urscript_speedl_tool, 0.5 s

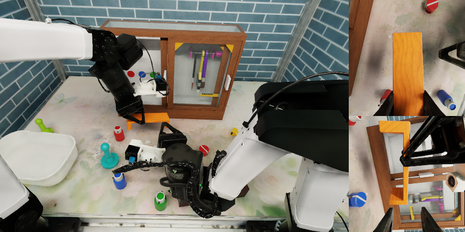R -18 385 354, -27 6 96, 13 -99 9, 37. L -93 374 400, 34 94 4, 28 -6 -96, 39. Camera 522, 2 68 74, 100 -3 0

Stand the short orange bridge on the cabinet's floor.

speedl(in_tool([0.001, 0.000, 0.001, 0.00, 0.00, 0.00]), a=5) # right
rq_move(151) # right
speedl(in_tool([0.000, 0.000, 0.000, 0.00, 0.00, 0.00]), a=5) # left
rq_move(255) # left
